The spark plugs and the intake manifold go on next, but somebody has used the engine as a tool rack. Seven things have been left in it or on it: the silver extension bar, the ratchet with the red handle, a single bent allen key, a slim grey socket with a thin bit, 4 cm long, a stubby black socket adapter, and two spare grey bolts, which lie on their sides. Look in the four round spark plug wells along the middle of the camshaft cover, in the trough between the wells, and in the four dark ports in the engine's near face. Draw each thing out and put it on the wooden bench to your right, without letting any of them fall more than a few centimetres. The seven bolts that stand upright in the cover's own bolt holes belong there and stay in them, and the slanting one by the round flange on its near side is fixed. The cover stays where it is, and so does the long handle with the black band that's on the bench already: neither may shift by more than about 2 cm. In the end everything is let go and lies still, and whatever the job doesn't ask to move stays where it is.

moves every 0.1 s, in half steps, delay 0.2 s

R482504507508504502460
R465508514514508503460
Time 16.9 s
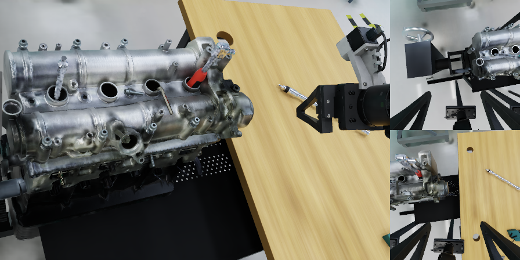C551 R598607347485587547596501528092 L468608311491590543597498525092

R441512521525516507474
R429500529537524509493
R441488533543528510500
R443484544547534511500
R443484550550538514500
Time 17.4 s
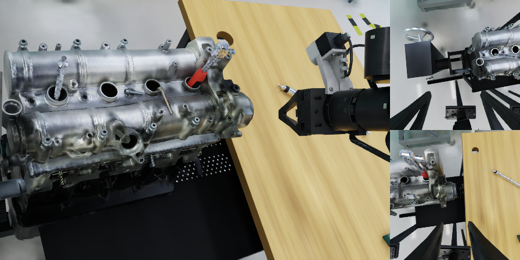C551 R587613347485585551596500528047 L468608311491590543597498525092

R446484547546536513500
R448482549548538515500
R447476551552540516500
R452478546548536515500
R448484547548536517500
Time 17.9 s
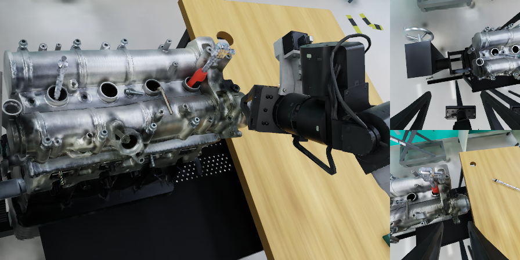C551 R575618351490575566598498517047 L468608311491590543597498525092

R445492552550538518500
R452494546544534517500
R456496549546534517500
R461490552547534519500
R469488543540530516500
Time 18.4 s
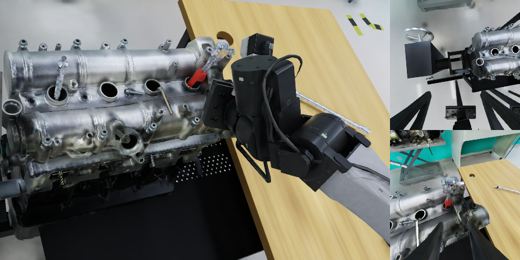C551 R561622357498556583600500503047 L468608311491590543597498525092

R485488546530522514500
R501482549522518512500
R507486546518514512500
R510496543513510507500
R507498536509508504500
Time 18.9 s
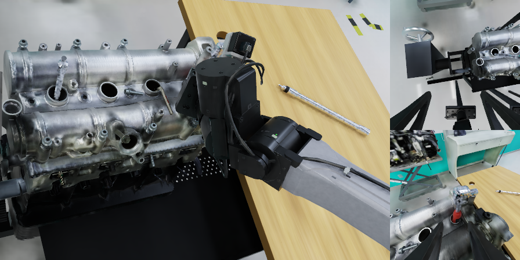C551 R555625364503543590600506493047 L468608311491590543597498525092

R504498529508506502500
R503498525506504501500
R503496525506502501500
R503496525
R501498527
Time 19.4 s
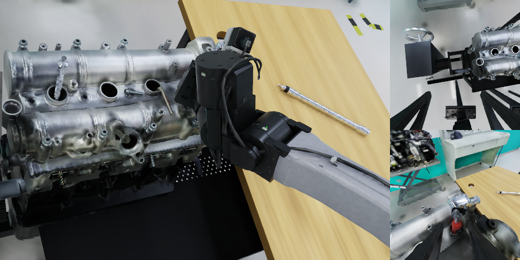C551 R556626369506541591599508490047 L468608311491590543597498525092

R500498520
R499496516
R498492510
R498492510
R500494508
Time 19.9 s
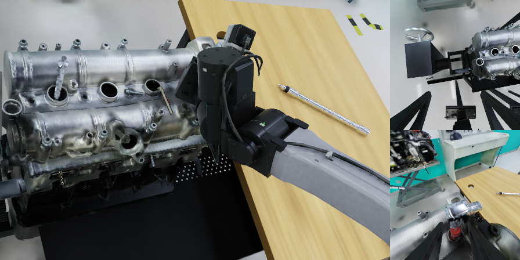C551 R556627372507540591599508489047 L468608311491590543597498525092

R500494508
R500494508
R499496506
R499498504
hold
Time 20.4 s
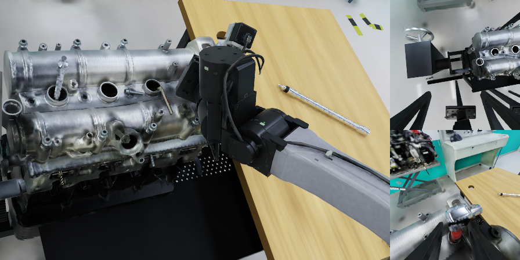C551 R556626373506539592599509490047 L468608311491590543597498525092

R500496500
hold
hold
R500498500500500500460
R500498500500500500460
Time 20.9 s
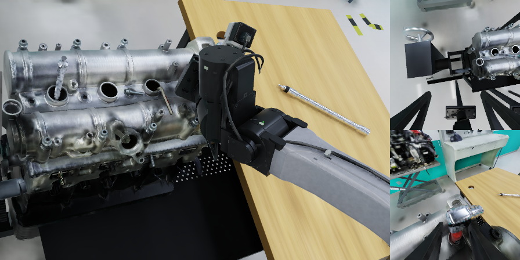C551 R556626373506539592599508490047 L468608311491590543597498525092

R500498500500500500476
R500498500500500500490
R500498500500500500491
R500498500500500500491
hold
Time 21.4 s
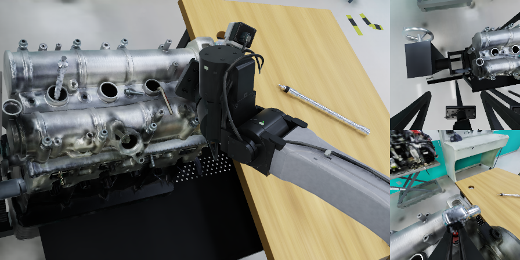C551 R556626373506539592599508490011 L468608311491590543597498525092

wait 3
R500484500
R502468500
R504440501
R508416502
R510402500
R513396496500502500491
R508394481490500498491
R504400468478498496491
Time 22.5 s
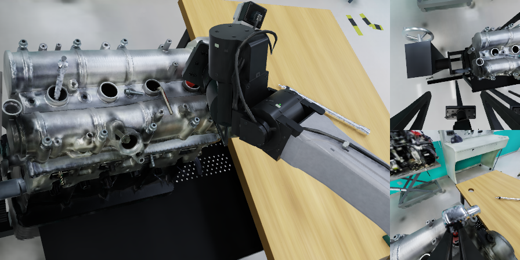C551 R556615374506539592599508490011 L468608311491590543597498525092

R507430452463496493491
R513470443449494488491
R537530436438492484491
R560564432434492481491
R579586438438494484491
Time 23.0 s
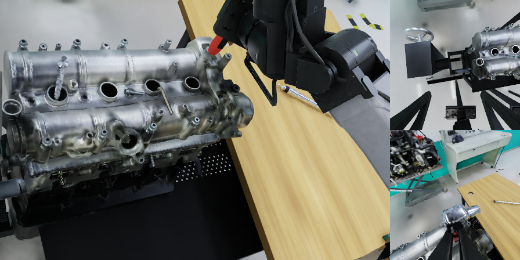C551 R556591372503548588599509492011 L468608311491590543597498525092

R586582447447496488491
R581572452456494494491
R555548456470492496491
R553538455474490497491
R557536456476490497491
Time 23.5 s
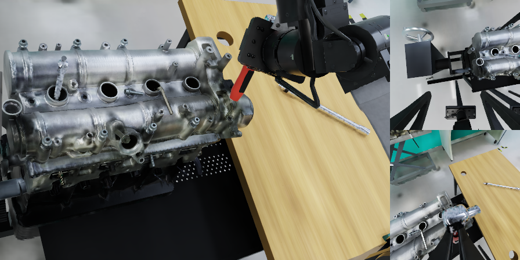C551 R570605365506574567600499492011 L468608311491590543597498525092

R572548455470490496491
R557538460476492495491
R553538459476490497491
R553542459474488497491
R568550456470490496491
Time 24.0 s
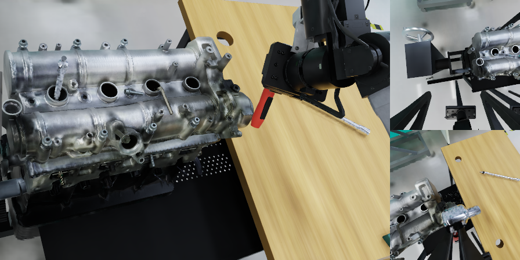C551 R581612362507583556600497493011 L468608311491590543597498525092

R553536459476490497491
R546540460474488497491
R548546462472486499491
R560558463468488498491
R544548464472490497491
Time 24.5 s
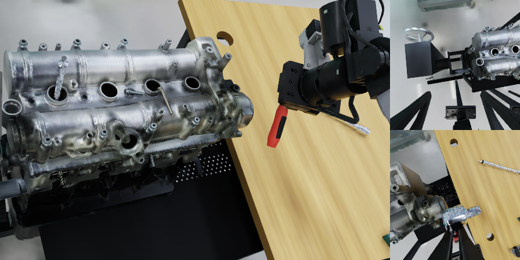C551 R592621359506590543600495497011 L468608311491590543597498525092

R536556470470488496491
R537566477466488497491
R551584479458488498491
R539568477466492497491
R533568478466490497491
